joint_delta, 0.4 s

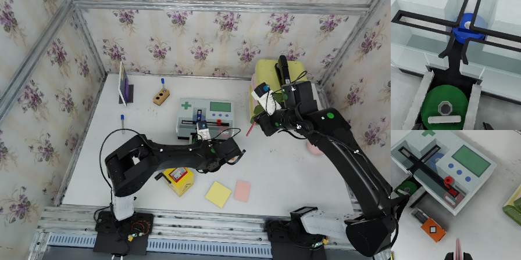R joints 23 73 76 -51 -11 -13, 301 -139 268, 54 43 -73, 64 -77 2, 6. L joints -60 106 67 -32 -49 -67, 299 41 89, 76 19 -62, 26 -96 2, 46. Camera -157 49 885, 54 2 -84, 5 -100 1

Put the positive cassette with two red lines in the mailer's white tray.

R500500500500500500494 L513519479532494505501
